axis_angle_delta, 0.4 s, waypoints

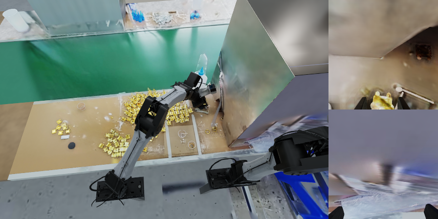R 105 -531 224, 84 -2 -55, 0 -100 3, 95. L 408 -218 15, 4 -69 -72, -100 -6 1, 39. Camera -93 47 840, 50 -3 -87, -10 -100 -2

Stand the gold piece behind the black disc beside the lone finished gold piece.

right position: 0.0 0.0 0.0
left position: 0.0 0.0 0.6; rotation: -0.79 -0.60 -0.10 0.3; gripper: 1.3
